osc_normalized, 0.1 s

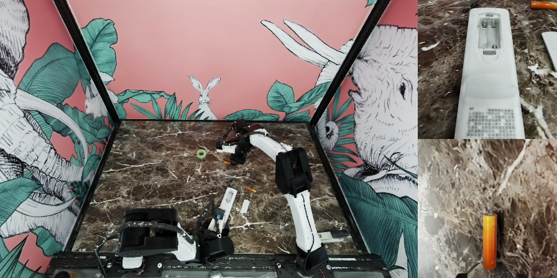R 445 -81 33, 5 24 -97, 96 -28 -2, 31. L 161 -8 15, 80 -34 -50, -38 -92 2, 48. Camera -128 47 889, 64 0 -77, 1 -100 1

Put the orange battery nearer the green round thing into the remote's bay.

[-0.003, -0.002, -0.021, 0.000, 0.000, 0.000, 0.34, 0.000, 0.000, 0.000, 0.000, 0.000, 0.000, 0.27]
